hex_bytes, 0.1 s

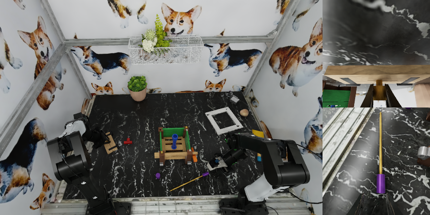R 244 850 291, -63 72 -30, -40 3 92, 34. L -309 825 457, 41 87 26, -52 -1 86, 17. Camera 891, -1 76 64, 100 1 0

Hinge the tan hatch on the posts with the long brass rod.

80180083E7FA800807A24800800800800800800FFF
